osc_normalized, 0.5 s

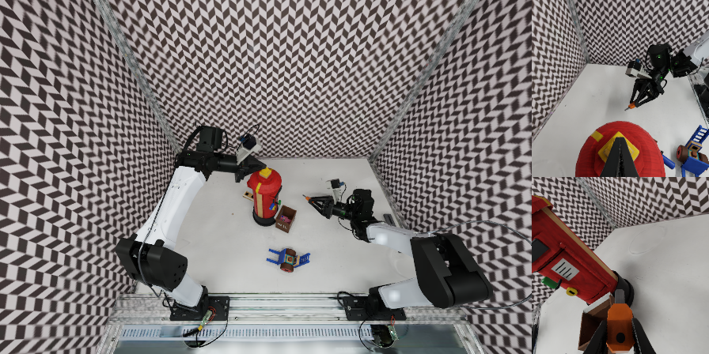R 354 -121 147, 50 84 -23, 66 -54 -52, 22. L 363 82 350, 17 -92 -35, -98 -18 -2, 0. Camera -44 66 797, 63 1 -78, 0 -100 -1

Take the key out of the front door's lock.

[0.101, -0.070, -0.368, -0.352, -0.298, -0.013, 1.00, 0.000, 0.000, 0.000, 0.000, 0.000, 0.000, 1.00]
